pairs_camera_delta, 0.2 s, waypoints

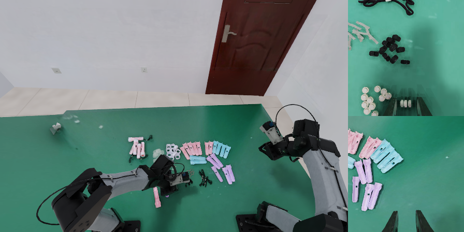R 405 146 696, -22 18 96, 92 -28 26, 23. L 9 348 756, 54 54 65, 13 71 -69, 26. Camera 807, 0 -68 -73

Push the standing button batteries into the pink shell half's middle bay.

R: position x=+0 y=+0 z=+0 grip=+1 | L: position x=+0 y=+0 z=+0 grip=-18
